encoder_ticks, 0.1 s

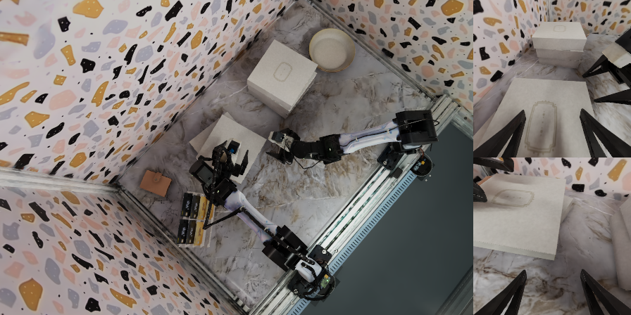R joints 46 114 65 9 22 17, 401 13 64, 77 24 -59, 30 -95 1, 79. L joints -4 128 101 -34 57 56, 493 126 131, 21 -86 -47, -97 -23 0, 80. Camera 367 282 1164, 10 -13 -99, -79 -62 0
2569,3350,2785,2153,2298,2246,79,2004,3500,3197,1664,2696,2681,80

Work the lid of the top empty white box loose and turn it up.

2568,3348,2785,2157,2296,2244,80,1998,3522,3210,1636,2725,2709,80
